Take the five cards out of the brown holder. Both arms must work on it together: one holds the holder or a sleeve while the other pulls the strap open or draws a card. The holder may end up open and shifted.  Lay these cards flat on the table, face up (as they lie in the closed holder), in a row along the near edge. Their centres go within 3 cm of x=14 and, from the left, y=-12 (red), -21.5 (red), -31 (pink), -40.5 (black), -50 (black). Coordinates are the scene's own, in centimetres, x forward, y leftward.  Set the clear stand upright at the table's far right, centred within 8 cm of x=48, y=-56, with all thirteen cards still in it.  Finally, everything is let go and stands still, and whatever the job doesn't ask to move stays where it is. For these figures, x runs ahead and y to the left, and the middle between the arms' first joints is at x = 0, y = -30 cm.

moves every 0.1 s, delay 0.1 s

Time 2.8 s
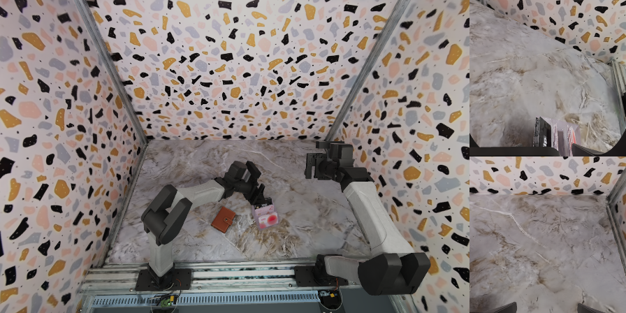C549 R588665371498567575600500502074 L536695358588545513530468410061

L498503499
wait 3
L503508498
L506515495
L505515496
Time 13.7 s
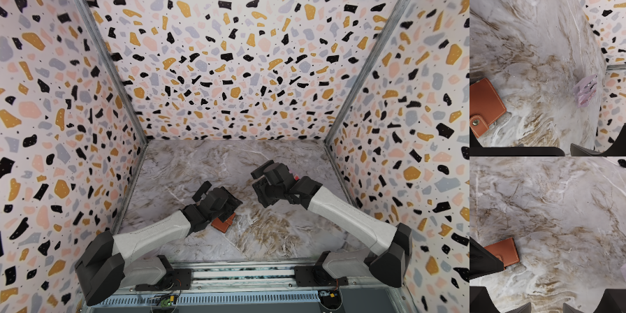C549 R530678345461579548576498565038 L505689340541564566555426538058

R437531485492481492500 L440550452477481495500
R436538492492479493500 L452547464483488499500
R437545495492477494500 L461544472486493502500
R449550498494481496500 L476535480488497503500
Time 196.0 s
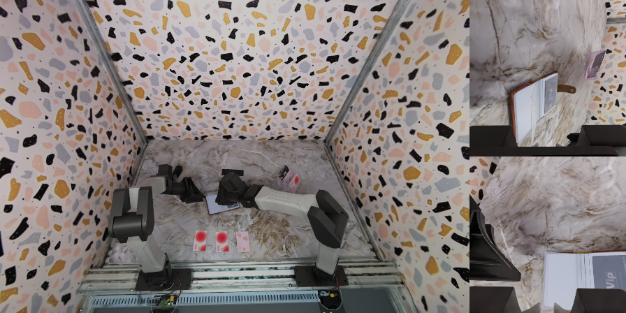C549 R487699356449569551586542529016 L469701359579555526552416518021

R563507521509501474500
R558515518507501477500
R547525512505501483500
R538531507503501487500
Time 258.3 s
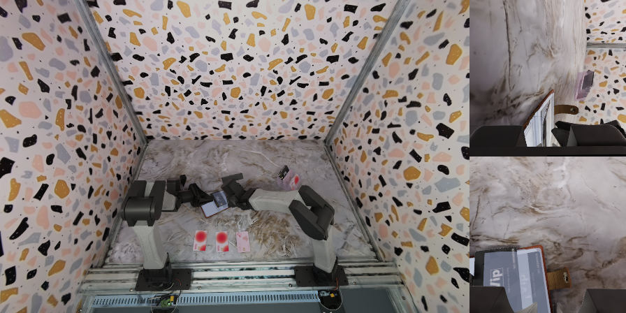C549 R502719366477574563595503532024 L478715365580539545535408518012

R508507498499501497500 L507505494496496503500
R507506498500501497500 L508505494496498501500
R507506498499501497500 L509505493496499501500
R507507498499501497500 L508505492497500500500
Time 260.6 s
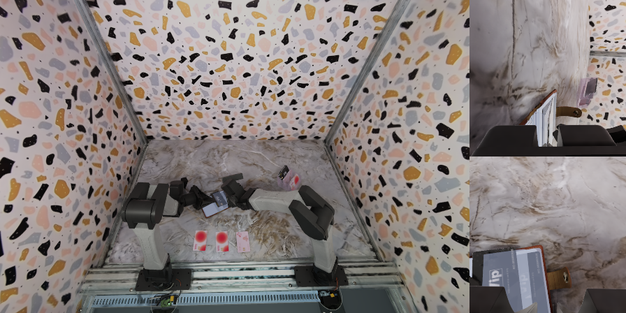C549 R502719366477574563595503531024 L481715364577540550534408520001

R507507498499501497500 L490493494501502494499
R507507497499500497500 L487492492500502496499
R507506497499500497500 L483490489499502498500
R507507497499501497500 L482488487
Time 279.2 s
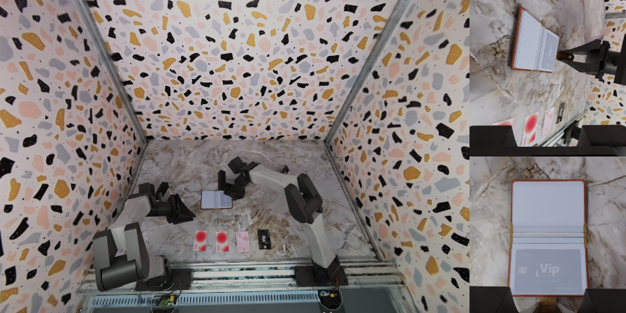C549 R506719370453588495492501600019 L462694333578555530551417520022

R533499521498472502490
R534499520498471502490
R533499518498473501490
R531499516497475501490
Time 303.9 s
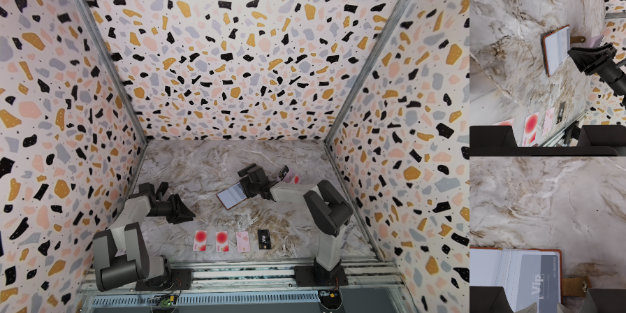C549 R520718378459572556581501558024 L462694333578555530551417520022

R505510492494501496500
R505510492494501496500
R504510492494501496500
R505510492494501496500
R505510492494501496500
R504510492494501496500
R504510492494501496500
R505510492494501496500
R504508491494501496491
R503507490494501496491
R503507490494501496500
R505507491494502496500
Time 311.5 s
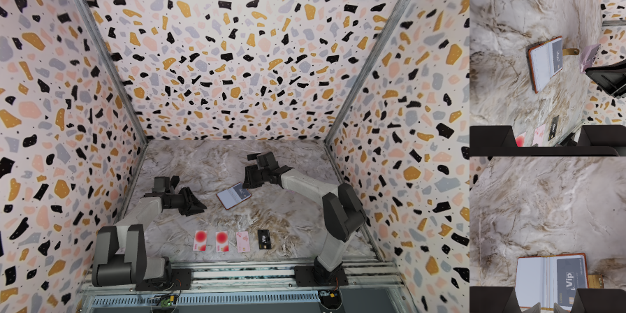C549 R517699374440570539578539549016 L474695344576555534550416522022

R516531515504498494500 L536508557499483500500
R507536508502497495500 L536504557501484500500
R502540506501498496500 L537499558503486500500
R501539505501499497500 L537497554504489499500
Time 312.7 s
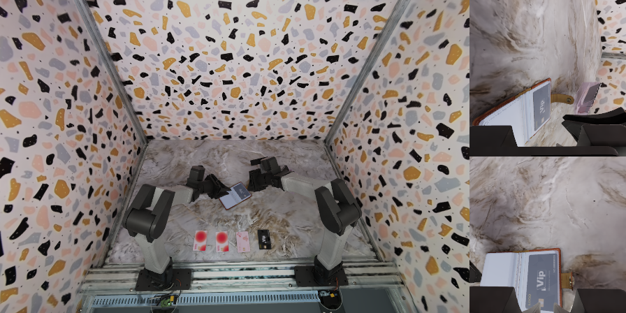C549 R523711378443572540579534551016 L499706371569555547546416530022

R497521504 L496520496
R498521503 L496515498
R499520503 L497512499
R500520503 L497511498
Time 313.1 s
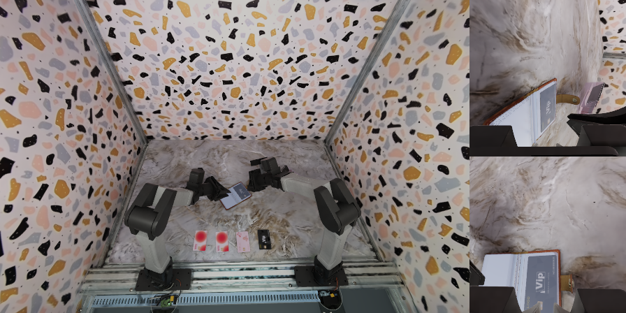C549 R523712378443571541579534552016 L498709370569554548546416529022

R499520503 L498512497
R499520502 L498513496497499501500
R500518502 L498513496497499501500
R500510501 L498512496497499501500
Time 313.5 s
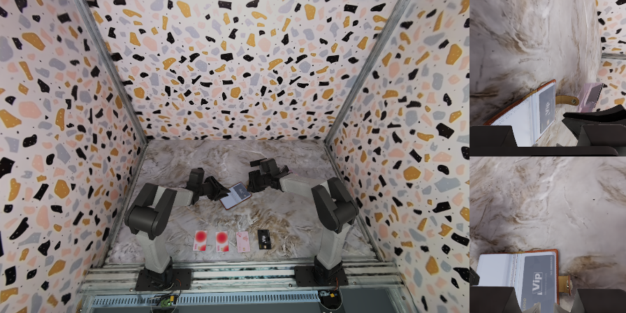C549 R523716378444572540579533551016 L498710370569554548546416529022

R498502503 L498507499
R497497503 L499502501
R497497501 L500499502
R498498499 L500499502
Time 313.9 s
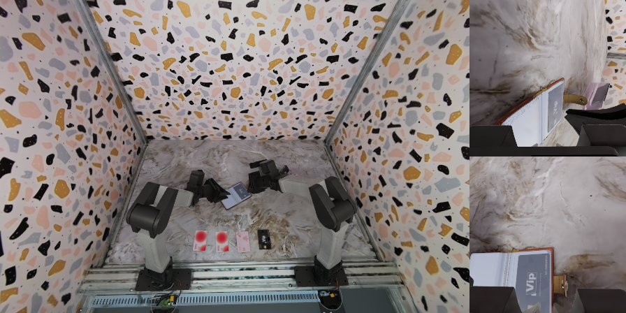C549 R523717379444572542580532551016 L498712369569556547546417531022

R499499499
hold
hold
hold
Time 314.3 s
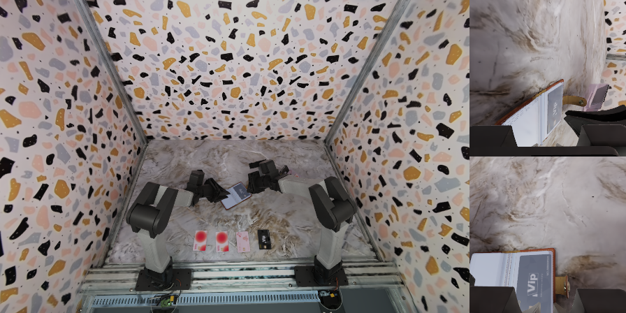C549 R523717379444572542579532552016 L497712370568556547546417531022

R501501500499500500484
R502502501499500500484
R503504501
R503506502
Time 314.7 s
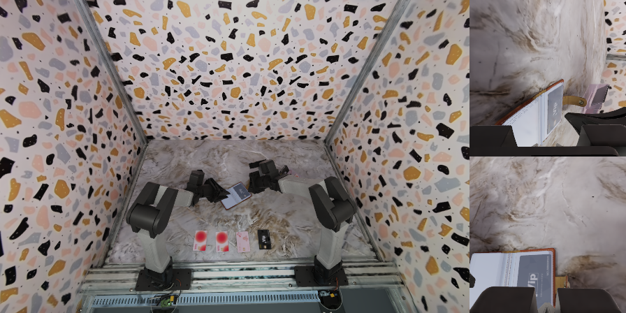C549 R523717379444572542579532552000 L497712370568556547546417531022

R503509501
R503511501
R504511499
R505511497
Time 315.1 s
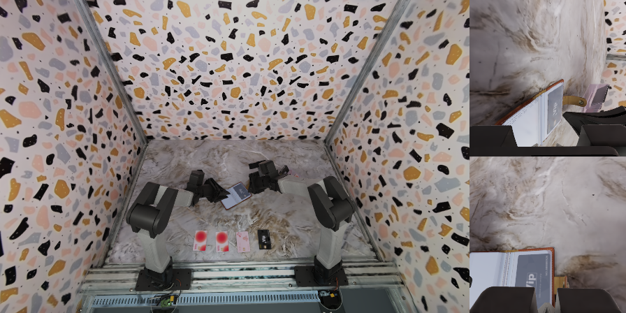C549 R523718379444572541579531552000 L497712370568556547546417531022

R504511494
R504512491
R503513488
R501513486497500499500
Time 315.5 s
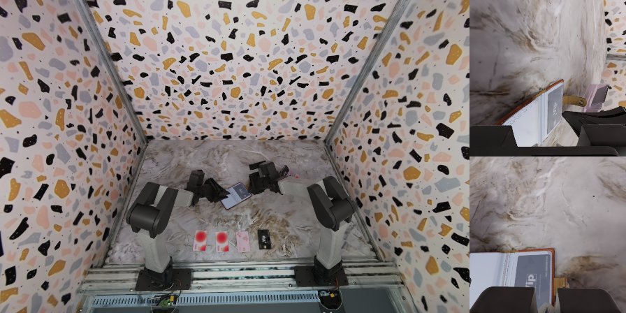C549 R523719379443570543579531553000 L497712370568556547546417531022

R498513485496500499500
R496513483495500499500
R494512483495500498500
R493512482495500498500
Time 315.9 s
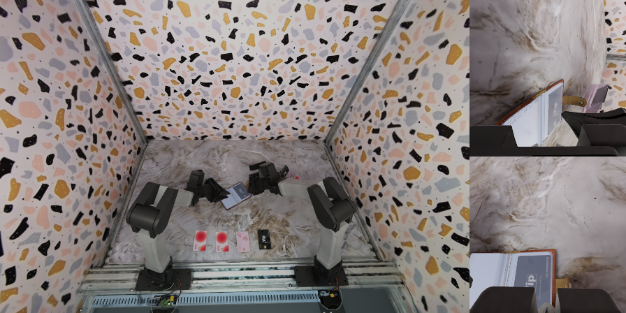C549 R522719379442569544578531554000 L497712370568556547546417531022

R495512484494501498500
R497511486494502498500
R499510489494503498500
R500510490494503498500
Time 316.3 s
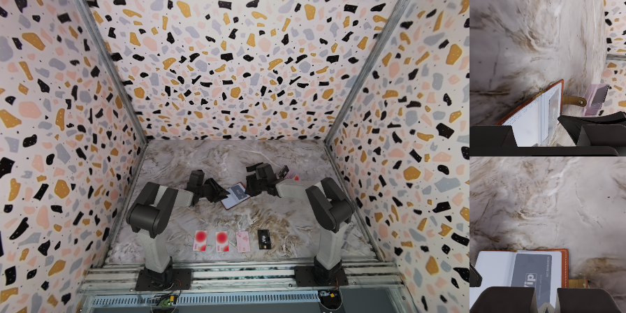C549 R518719377442569543577531556000 L497712370568556547546417531022

R500509491494503498500
R501509492495502498500
R502509492495502498500
R502509493495502498500
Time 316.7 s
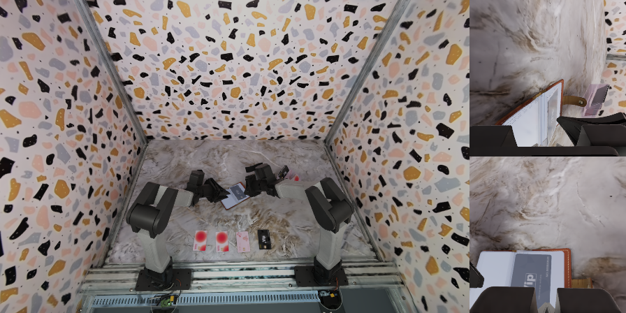C549 R518719376442569543578531555000 L497712370568556547546417531022

R502509493495502498500
R502510493495502498500
R503509493495502498500
R503509493495501498500
R503509494496501498500
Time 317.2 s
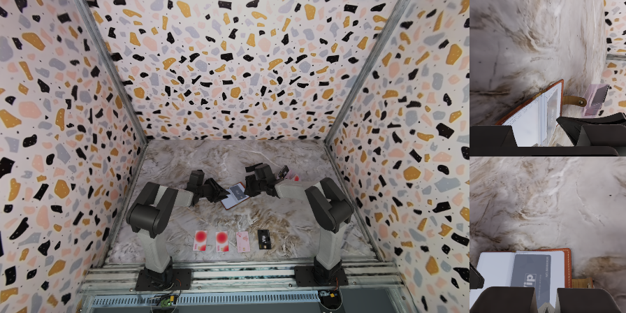C549 R518719376442569543578532554000 L497712370568556547546417531022

R503509494496501498500
R503509494496500498500
R503508494496500498500
R503508494497500498500
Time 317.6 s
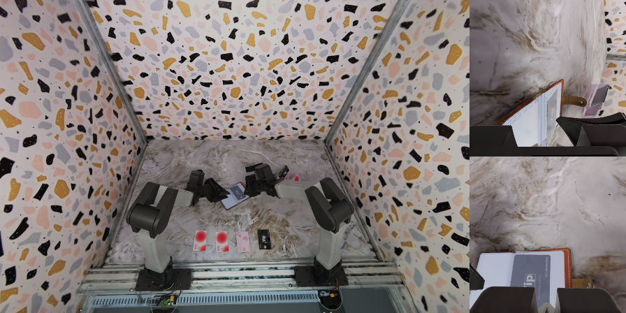C549 R518719376442569544579532553000 L497712370568556547546417531022

R504508494497500498500
R504508494497499498500
R503508494497499498500
R504508494497499498500
R504508494497499498500 L505504503501501498491
R504508494497499498500 L510509505502502496491
R503508494497499498500 L510509505503502496500
R503508494497499498500 L511508507503502495500
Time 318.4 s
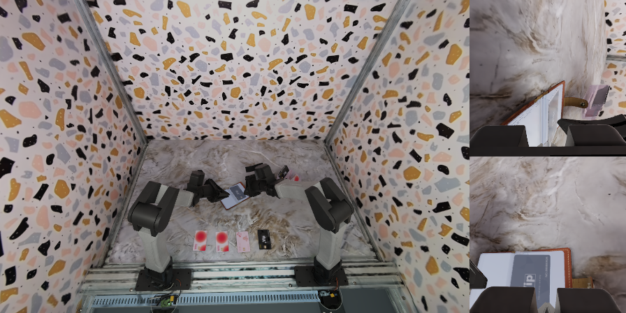C549 R518719376443569544579532553000 L498714370568556548546417532012

R504508494497499498500 L513501507505502494500
R504508494497499498500 L514502507505502494500
R503508494497499498500 L514503505504502495500
R503508494497499498500 L513503505503502496500
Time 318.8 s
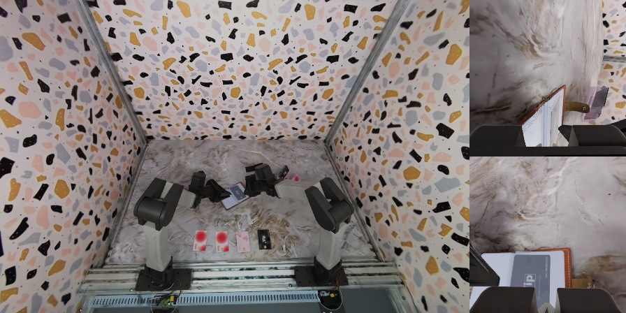C549 R518719376443569544579532553000 L500716373570551550542414528013

R503508494497499498500 L511503503501502497500
R503508494497499498500 L510503503
R503508494497499498500 L510503503
R503508494497499498500 L509503503
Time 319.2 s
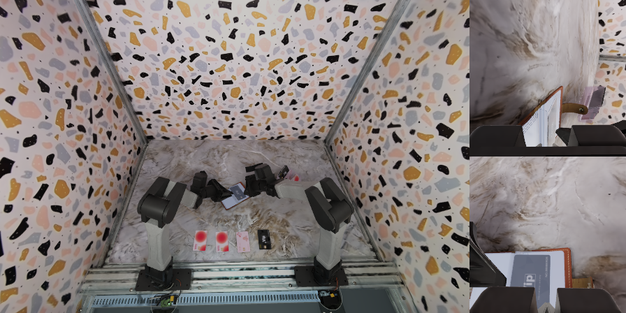C549 R518719376443569544579532553000 L502716374571549550541413528013

R504508494497499498500 L509503503
R504508494497499498500 L507503502
R504508494497499498500 L506503502
R503508494497499498500 L505503501
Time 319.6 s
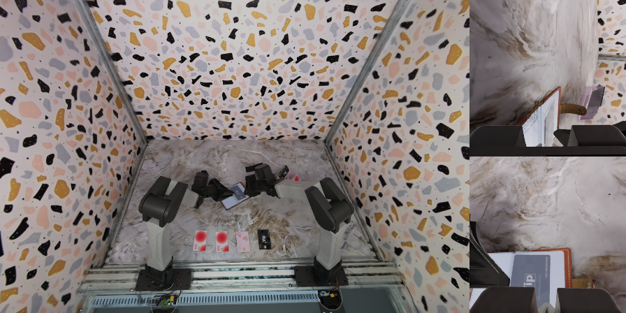C549 R518719376443569544579532553000 L503716374572548550540413527013

R503508494497499498500 L505503501
R503508494497499498500 L504503501
R503508494497499498500 L504503501
R503508494497499498500 L504503501
R503508494497499498500 L502504500
R503508494497499498500 L500504499
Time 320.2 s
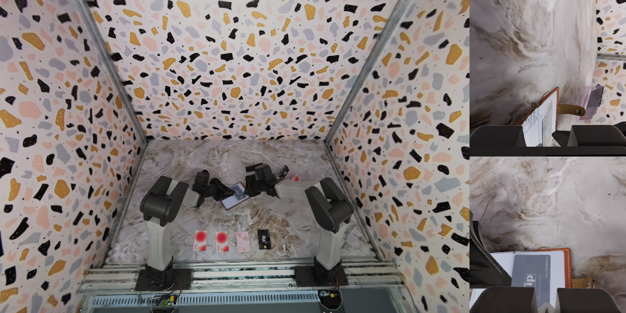C549 R518719376443569544579532553000 L504716375573548549540412527013

R504508494497499498500 L500504499
R503508494497499498500 L500504499
R503508494497499498500 L500504499
R503508494497499498500 L500504499
R503508494497499498500 L500504499
R503508494497499498500 L500504499
R503508494497499498500 L500504499
R503508494497499498500 L500504499
R503508494497499498500 L498501498
R503508494497499498500 L497498497
R503508494497499498500 L495497496
R504508494497499498500 L493497494499500502500
R503508494497499498500 L495498495
R503508494497499498500 L497500496
R503508494497499498500 L498501497
R503508494497499498500 L499502498
R503508494497499498500 L500502499
R503508494497499498500 L501503500
R504508494497499498500 L501503500
R503508494497499498500 L501503500
R503508494497499498500 L501503500
R503508494497499498500 L501503500
R503508494497499498500 L501503500
R503508494497499498500 L501503500
R503508494497499498500 L501503500
R503508494497499498500 L501503500
R503508494497499498500 L501503500
R503508494497499498500 L501503500
R504508494497499498500 L501503500
R503508494497499498500 L501503500
R503508494497499498500 L501503500
R503508494497499498500 L499503498
R503508494497499498500 L497503497
R503508494497499498500 L496504496
R503508494497499498500 L494506495
R503508494497499498500 L492506494
R504508494497499498500 L490506493498500503500
R503508494497499498500 L490504492496500505500
R503508494497499498500 L491501491495500506500
R503508494497499498500 L492499491495501508500
R503508494497499498500 L492498492494500508500
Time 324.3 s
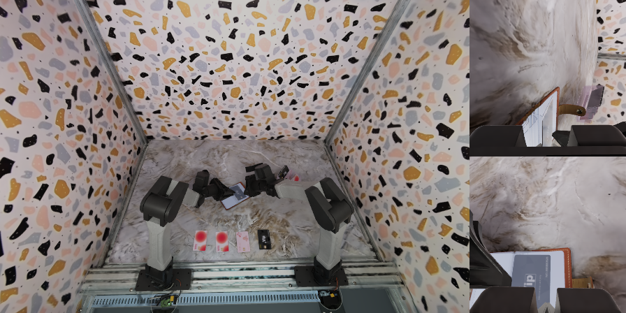C549 R518719376443569544579532553000 L504716375572549549541413527012

R503508494497499498500 L492497494495500507500
R503508494497499498500 L493496495497500505500
R503508494497499498500 L494495495498500504500
R504508494497499498500 L494494495499500503500
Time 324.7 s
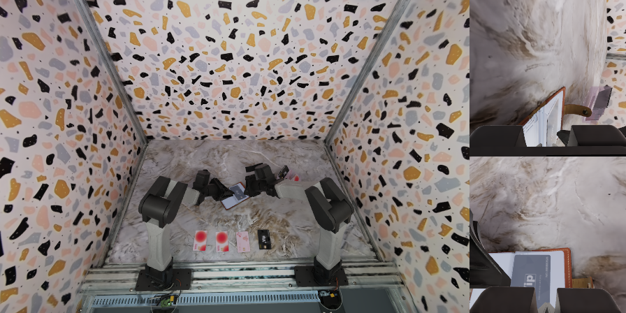C549 R518719376443569544579532553000 L503717374570554547544416530012

R503508494497499498500 L495494496
R503508494497499498500 L495494496
R503508494497499498500 L496494497
R503508494497499498500 L497494499
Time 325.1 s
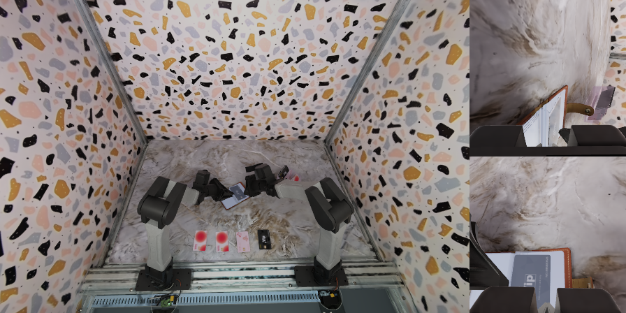C549 R518719376443569544579532553000 L503717373569557545547418532012

R504508494497499498500 L498495500
R504508494497499498500 L499496502
R503508494497499498500 L500496502
R503508494497499498500 L500498501
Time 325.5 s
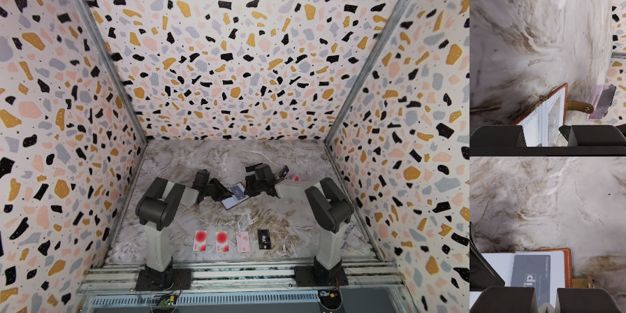C549 R518719376443569544579532553000 L502716372569557545547418532012

R503508494497499498500 L501498501
R504508494497499498500 L501498501
R503508494497499498500 L501498501
R504508494497499498500 L500498501
R503508494497499498500
R503508494497499498500
R503508494497499498500
R503508494497499498500
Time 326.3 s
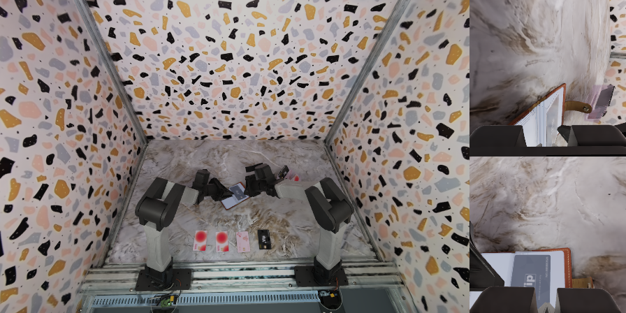C549 R518719376443569544579532553000 L502715373569556546547417531012

R503508494497499498500
R503508494497499498500 L502501501
R503508494497499498500 L503502502
R504508494497499498500 L505504503
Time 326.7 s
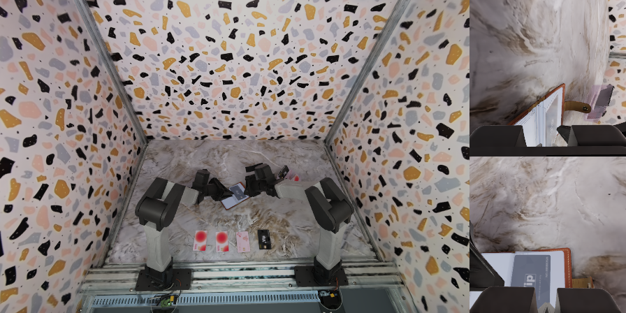C549 R518719376443569544579532553000 L502715373569556546547417531012

R503508494497499498500 L506505505
R503508494497499498500 L507506506
R503508494497499498500 L508507506
R503508494497499498500 L508507507
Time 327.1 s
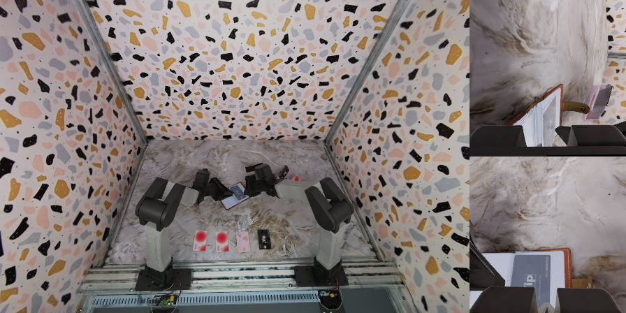C549 R518719376443569544579532553000 L503715373569555547547417529012

R503508494497499498500 L508507508
R503508494497499498500 L507508508
R504508494497499498500 L506508508
R503508494497499498500 L505509506
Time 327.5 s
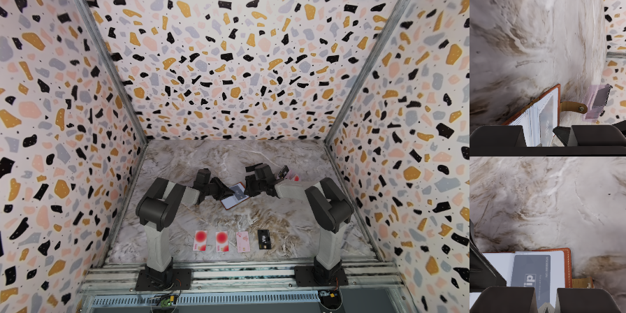C549 R518719376443569544579532553000 L504714373569555547547416529012

R503508494497499498500 L505510506
R503508494497499498500 L505509506
R503508494497499498500 L505509506
R503508494497499498500 L504508504
R503508494497499498500 L502505502
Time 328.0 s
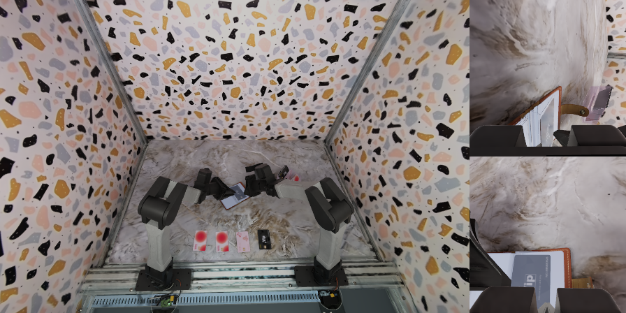C549 R518719376443569544579532553000 L505715375569555547546417530012

R503508494497499498500 L502505502
R503508494497499498500 L502505501
R503508494497499498500 L502505501
R503508494497499498500 L502505501
R503508494497499498500 L502505501
R503508494497499498500 L502505500
R502508493497499499500 L501505500
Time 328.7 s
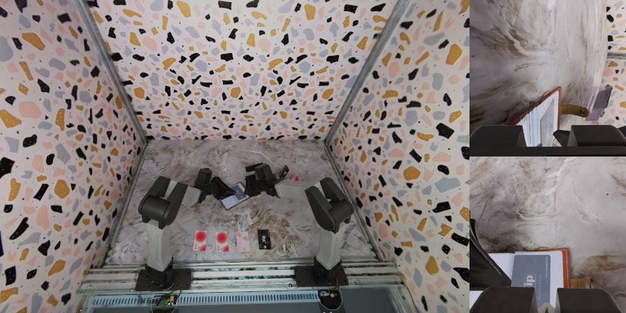C549 R518719376443570544579531552000 L505715375570555546546416530012

R502508493497499499500 L501505500
R502508493497499499500 L501505500
R502508493497499499500 L501505500
R502508493497499499500 L499504499
R502508493497499499500 L497503497
R502508493497499499500 L496504497
R502508493497499499500 L495505496
R502508493497499499500 L495505496
R502508493497499499500 L495506496
R502508493497499499500 L495506497
R502508493497499499500 L495506497
R502508493497499499500 L495506497
R502508493497499499500 L495506497
R502508493497499499500 L495506496
R502508493497498499500 L496506496
R502508493497499499500 L497505495
R502508493497499499500 L497505495
R502508493497499499500 L497505496
R502508493497499499500 L497505495
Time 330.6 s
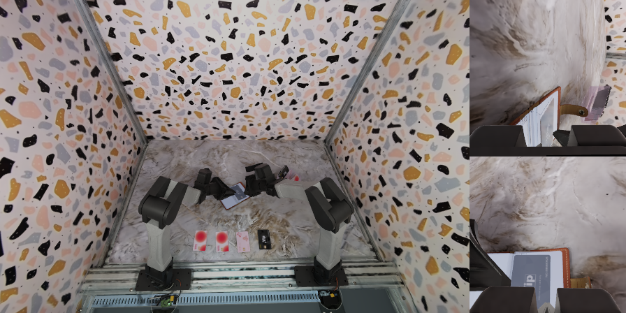C549 R518719376443570544579531552000 L505715375570554547546416529012

R502508493497499499500 L498505495
R502508493497499499500 L498505496
R502508493497499499500
R502508493497498499500 L501498501
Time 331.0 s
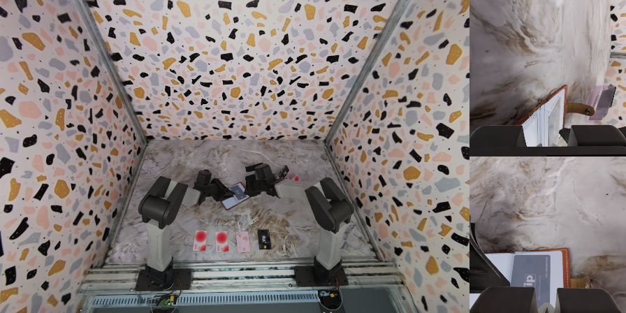C549 R518719376443570544579531552000 L504717373569556546547417531012

R502508493497499499500 L501498501
R502508493497499499500 L501498501
R502508493497499499500 L501498502
R502508493497499499500 L501498501
R502508493497499499500 L501498502
R502508493497499499500 L501498502
R502508493497499499500 L501498502
R502508493497499499500 L501498501
R502508493497499499500 L501497502
R502508493497499499500 L501496502
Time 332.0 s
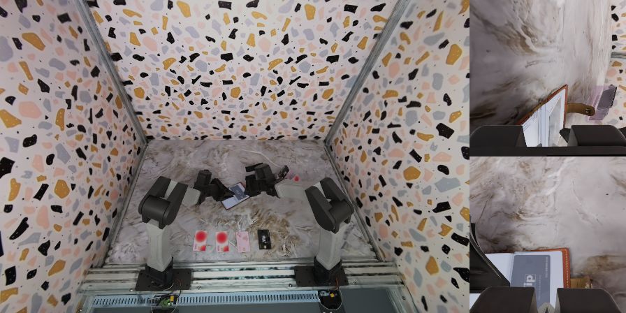C549 R518719376443570544579531552000 L504717373569556546547417531012

R502508493497499499500 L502496502
R502508493497499499500 L502497503
R502508493497499499500 L503497503
R502508493497499499500 L504497504
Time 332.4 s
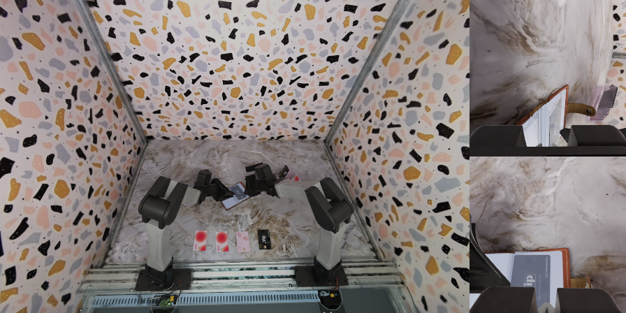C549 R518719376443570544579531552000 L504717373569557545547418532012

R502508493497499499500 L504497504
R502508493497498499500 L505497504
R502508493497499499500 L504497504
R502508493497499499500 L503497504
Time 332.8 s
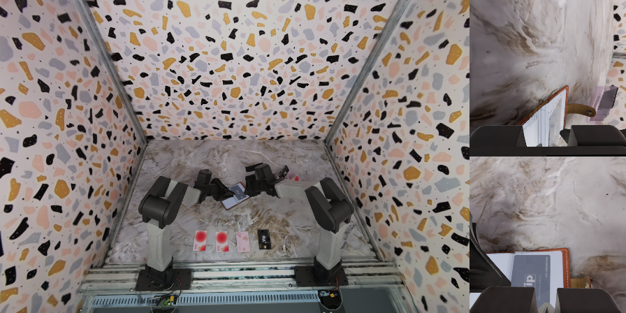C549 R518719376443570544579531552000 L504717374569557545547418532012

R502508493497499499500 L503497504
R502508493497498499500 L503497504
R502508493497499499500 L502497504
R502508493497499499500 L502497503
R502508493497499499500 L502497503
R502508493497499499500 L502497503
R502508493497499499500 L501497503
R502508493497499499500 L501498502
R502508493497499499500 L501498502
R502508493497498499500 L501498501
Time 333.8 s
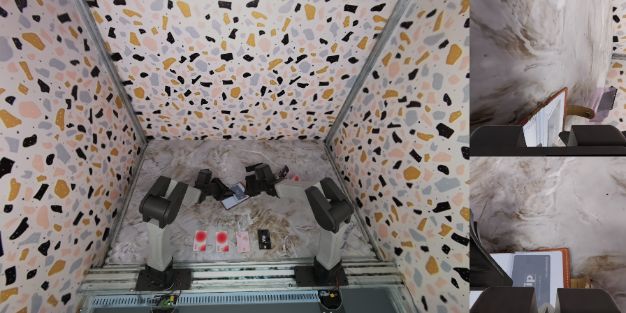C549 R518719376443570544579531552000 L504717375569557546547418531012

R502508493497499499500
R502508493497499499500
R502508493497499499500
R502508493497499499500
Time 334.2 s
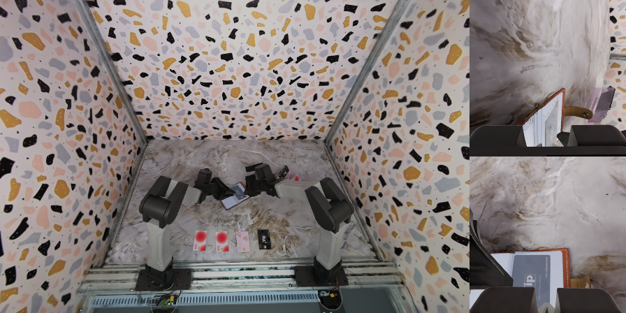C549 R518719376443570544579531552000 L505717375569556546547417531012

R502508493497498499500 L501500500
R502508493497498499500 L502501500
R502508493497499499500 L503501501
R502508493497499499500 L503501502
R502508493497498499500 L502500502
R502508493497499499500 L501499502
R502508493497499499500
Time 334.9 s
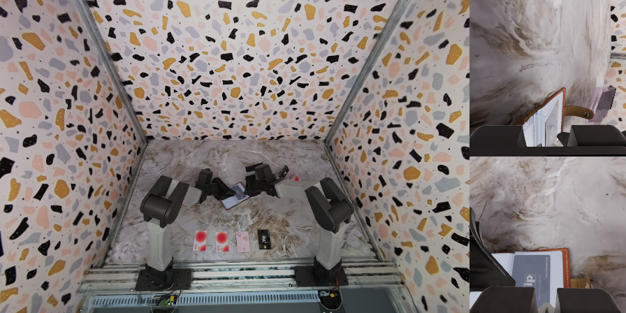C549 R518719376443570544579531552000 L505717375569556546547417531012

R502508493497499499500
R502508493497499499500
R502508493497498499500
R502508493497499499500
R502508493497499499500
R502508493497499499500
R502508493497499499500
R502508493497499499500
R502508493497499499500
R502508493497498499500
R502508493497499499500 L499500500502500497495
R502508493497499499500 L499501499503500495495
R502508493497499499500 L499501498505500492500
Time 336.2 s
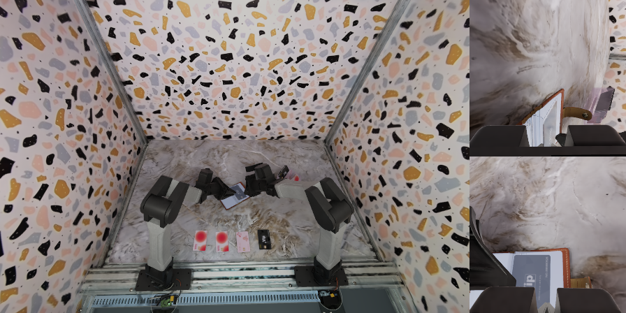C549 R518719377444570544579531552000 L505718376569556547546417531003

R502508493497498499500 L499497497507500490500
R502508493497498499500 L499497495507501488500
R502508493497498499500 L499496494507502488500
R502508493497498499500 L500496494505503488500
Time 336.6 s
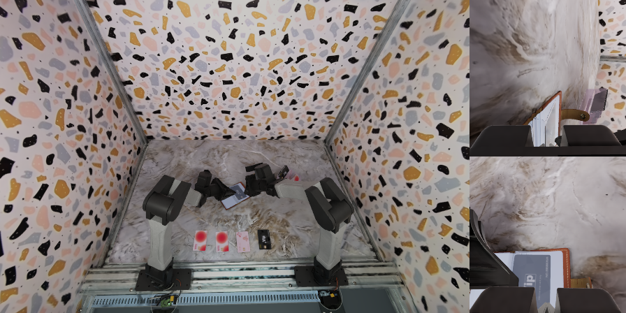C549 R518719377444570544579531552000 L506717376571548551541412526005

R502508493497499499500 L501497494505503489500
R503509493497499498500 L501499494503502492500
R503509493497499498500 L500501496503501495500
R503510493497499498500 L500502496502501497500
